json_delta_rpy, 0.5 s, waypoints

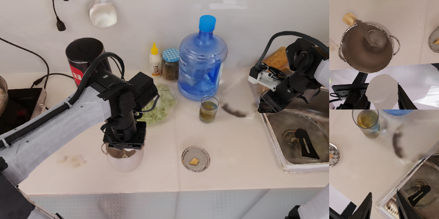R 355 -293 173, 25 22 -94, 67 -74 0, 37. L 220 134 172, 8 0 -100, -8 -100 -1, 38. Camera -103 43 725, 64 -2 -77, -3 -100 0

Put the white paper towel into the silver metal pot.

{"right": {"position": {"x": 0.0, "y": 0.1, "z": -0.1}, "rotation": {"roll": 0.0, "pitch": 0.0, "yaw": -0.1}}, "left": {"position": {"x": 36.9, "y": 25.7, "z": -4.1}, "rotation": {"roll": -0.2, "pitch": 3.8, "yaw": 1.0}, "grip": 0.35}}
